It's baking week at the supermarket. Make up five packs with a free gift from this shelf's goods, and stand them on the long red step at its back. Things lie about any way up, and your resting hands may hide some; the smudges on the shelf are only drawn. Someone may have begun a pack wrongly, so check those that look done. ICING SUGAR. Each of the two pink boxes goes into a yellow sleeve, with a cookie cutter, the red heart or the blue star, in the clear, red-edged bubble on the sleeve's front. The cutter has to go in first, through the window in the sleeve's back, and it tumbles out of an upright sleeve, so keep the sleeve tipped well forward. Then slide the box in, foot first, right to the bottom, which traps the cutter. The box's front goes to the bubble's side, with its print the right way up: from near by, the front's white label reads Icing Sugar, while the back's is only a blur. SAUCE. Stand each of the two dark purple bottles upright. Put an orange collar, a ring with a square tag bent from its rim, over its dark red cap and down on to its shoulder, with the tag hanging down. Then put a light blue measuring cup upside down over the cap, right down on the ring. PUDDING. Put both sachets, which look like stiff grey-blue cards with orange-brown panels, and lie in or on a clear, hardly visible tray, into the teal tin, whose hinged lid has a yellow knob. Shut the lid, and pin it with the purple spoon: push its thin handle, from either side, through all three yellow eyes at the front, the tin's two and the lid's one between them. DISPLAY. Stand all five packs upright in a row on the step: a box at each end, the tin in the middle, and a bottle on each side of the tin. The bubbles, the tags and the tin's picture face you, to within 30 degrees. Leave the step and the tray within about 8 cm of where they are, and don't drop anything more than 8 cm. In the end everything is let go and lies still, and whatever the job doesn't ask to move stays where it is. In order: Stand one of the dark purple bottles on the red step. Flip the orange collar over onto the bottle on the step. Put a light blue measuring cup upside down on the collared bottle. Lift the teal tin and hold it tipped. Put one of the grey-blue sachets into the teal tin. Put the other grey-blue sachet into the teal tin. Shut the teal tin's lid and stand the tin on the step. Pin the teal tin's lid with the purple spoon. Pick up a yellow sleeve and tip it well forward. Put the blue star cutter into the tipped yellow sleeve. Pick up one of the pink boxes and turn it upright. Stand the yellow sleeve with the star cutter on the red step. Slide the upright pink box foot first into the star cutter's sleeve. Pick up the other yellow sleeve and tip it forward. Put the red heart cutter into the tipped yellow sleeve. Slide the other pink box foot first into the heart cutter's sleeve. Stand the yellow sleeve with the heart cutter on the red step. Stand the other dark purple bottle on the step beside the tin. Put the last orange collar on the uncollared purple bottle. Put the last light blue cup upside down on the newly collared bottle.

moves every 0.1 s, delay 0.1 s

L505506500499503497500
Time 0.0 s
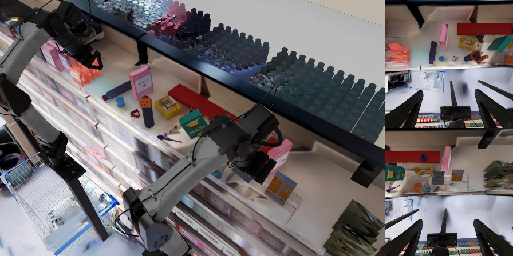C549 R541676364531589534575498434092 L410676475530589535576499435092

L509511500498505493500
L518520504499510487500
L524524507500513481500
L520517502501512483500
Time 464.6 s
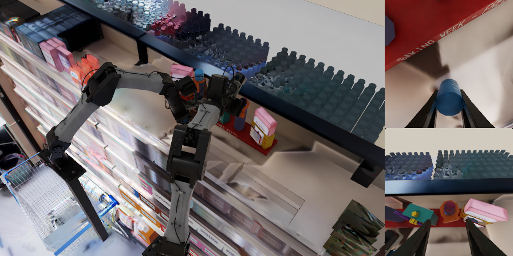C549 R546705458557550565575499434064 L494754471527596509535499407038

hold
hold
hold
L500499499500501500522
L500499500500501500522
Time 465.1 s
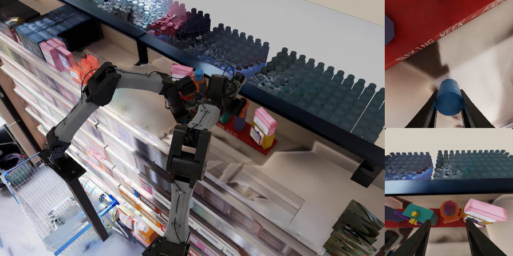C549 R546705458557550565575499434064 L493755471527596508535498407047

L501497501501501500512
L502496503
L503496503
L503496503
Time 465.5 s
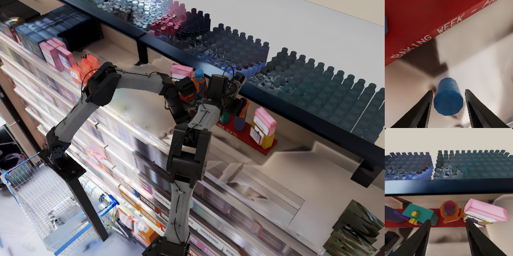C549 R546705458557550565575499434064 L493755470527596507535497406058

L503496503
L503496503
L503496504
L503496504
L503496503
L501498501
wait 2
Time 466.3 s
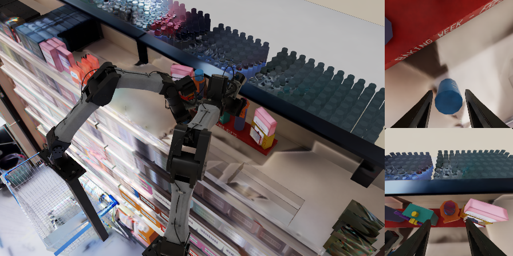C549 R546705458557550565575499434064 L493754471527596508535498406058

R497500499499499500500 L500499501
R495501499499497500500 L501497501
R480503494499492500500 L500489501500500499500
R466505490499487500500 L499482501
R459501488499485500500 L499479500
R455492490502482500500 L499467501501500497500
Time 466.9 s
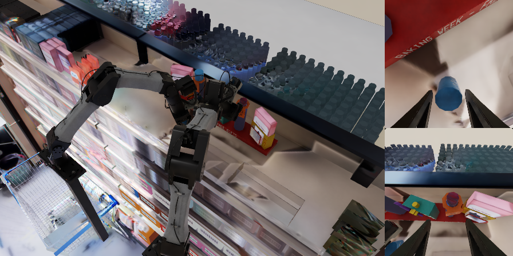C549 R539711455551554566580497440064 L492753470525597507534498406058

R455490491504481500500 L499456501502500495500
R454496489503480500500 L497451501502500495500
R466498493501485500500 L500462502502500496500
R466503495501484500500 L493466507501498496500
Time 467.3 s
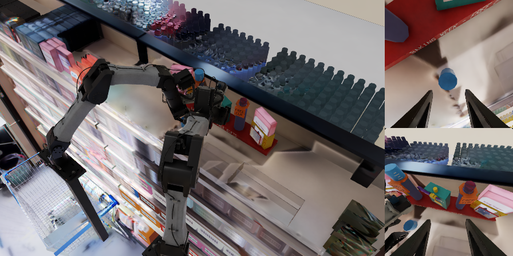C549 R525712452538553575589499455064 L491740470527596508534498406058

R464505496502483500500 L483469511500497496500
R460509494501481500500 L477467513500497496500
R459512497501480500500 L471467516500496496500
R461514499502480499500 L468472516500496496500
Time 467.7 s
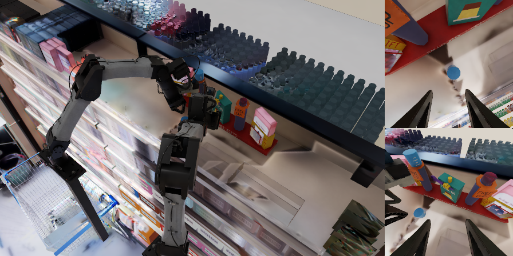C549 R515718451526553581595499470064 L485728476532594513538499408058

R462517500502480500500 L465478514499496497500
R472512499501484500500 L475489508498497498500
R473520502500484500494 L481491505498498498500
R472528505500483500494 L483493503497499498500
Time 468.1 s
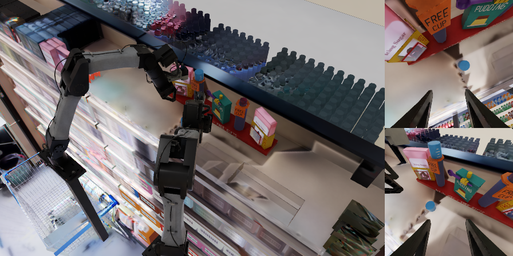C549 R507720452515549586599499484061 L478722481534593516542500409058

R468540505498480500500 L481492504497499497500
R468552506496480500500 L485494503497499498500
R471552508497480500500 L491498498497499498500
R474547508498482500500 L496504494497501499500
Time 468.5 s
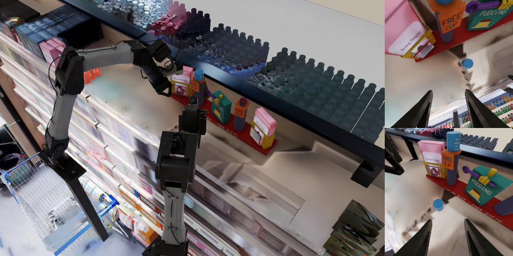C549 R500733456501549587600499500059 L474719483535592517544499410058

R479535504498485500500 L497506492496501500500
R483524508499489500500 L497505493497501500500
R487516513501491500500 L498504494497501499500
R489513516502493500500 L498503495
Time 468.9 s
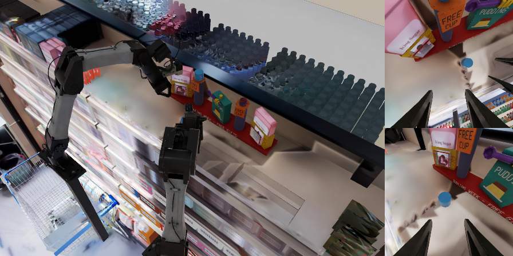C549 R496741457494552585600499508059 L474720482535592515544498410058

R491510516502494500500 L500500497
R492506515502495500500
R493502512503495501500
R494501511503496501500
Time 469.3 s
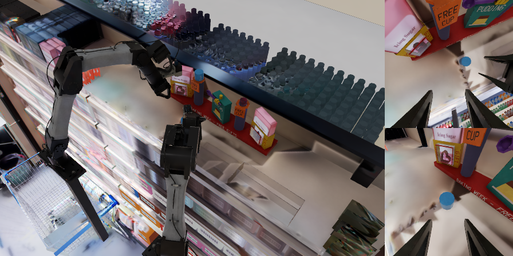C549 R495745460491551585599499511059 L474720481536592514543496410058

R494502511502497501500
R495503512501497500500
R494503512
R495503511
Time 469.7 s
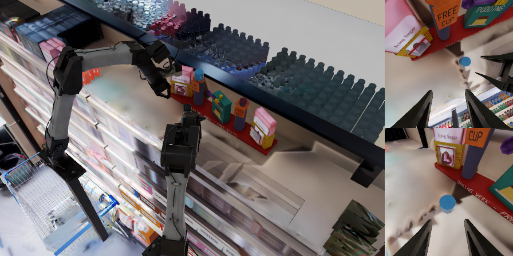C549 R495745463491550586599499511059 L474720481536592514543496410058

R496504508
R496504505
R496504504
R496503503
